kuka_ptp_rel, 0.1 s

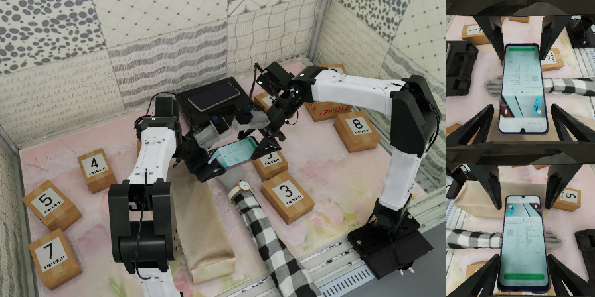R joints 25 100 82 -50 -39 -58, 317 -46 175, -1 69 -72, 100 0 -2, 74. L joints -23 100 82 -51 39 60, 319 54 175, -1 -69 -72, -100 0 2, 91. Camera -186 270 909, 56 -27 -78, -43 -90 0

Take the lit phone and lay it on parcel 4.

R: GRIP(33.0)
L: GRIP(91.9)
